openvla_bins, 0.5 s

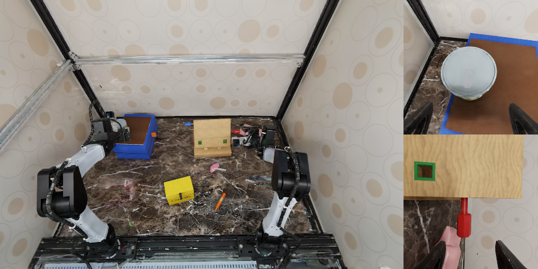R 219 -10 999, -46 -38 81, -3 -90 -43, 60. L -423 -11 940, -15 -25 96, 99 -9 13, 93. Camera 897, 0 -64 -77

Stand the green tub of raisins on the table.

128 128 128 128 128 128 160 126 126 130 128 128 124 254
